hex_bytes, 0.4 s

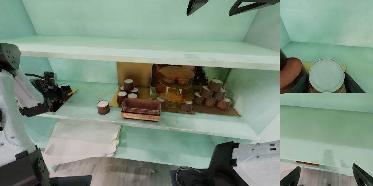R 154 -15 298, -3 55 83, 100 -2 4, 92. L -447 359 569, -1 18 98, 100 -2 1, 57. Camera 402, 1 56 83, 100 -2 0

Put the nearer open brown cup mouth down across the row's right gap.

8008008008008008000007F88018007FF7FD81F516
